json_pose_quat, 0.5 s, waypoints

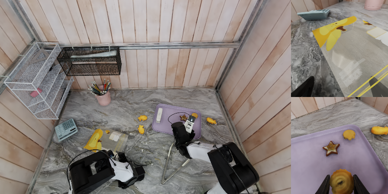R 382 -260 65, 77 -37 -53, -48 -87 -10, 38. L 232 183 19, 73 57 -37, 60 -80 -7, 93. Camera -61 -26 894, 64 0 -77, -2 -100 -2
{"right": {"position": [0.382, -0.260, 0.065], "rotation": [0.079, 0.839, -0.243, 0.480], "gripper": 0.038}, "left": {"position": [0.232, 0.183, 0.019], "rotation": [0.203, -0.792, -0.243, -0.522], "gripper": 0.093}}

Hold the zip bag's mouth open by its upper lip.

{"right": {"position": [0.365, -0.185, 0.072], "rotation": [-0.038, 0.863, -0.040, 0.503], "gripper": 0.034}, "left": {"position": [0.240, 0.193, 0.003], "rotation": [0.203, -0.802, -0.255, -0.501]}}
